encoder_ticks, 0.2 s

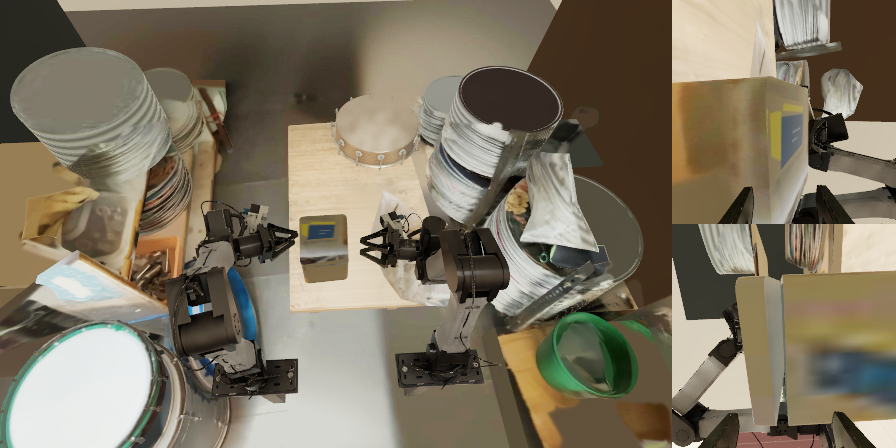R joints 0 107 27 64 -81 76, 296 -61 111, 15 99 -5, -4 -4 -100, 60. L joints 11 89 45 -21 74 -20, 313 128 146, 31 -92 -25, -1 -27 96, 41. Camera -146 31 964, 52 -2 -85, -5 -100 -1
2051,3268,2359,2774,1130,2910,60,2177,3064,2564,1809,2889,1818,41

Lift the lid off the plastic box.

2042,3249,2345,2768,1128,2904,60,2186,3054,2554,1806,2874,1811,40
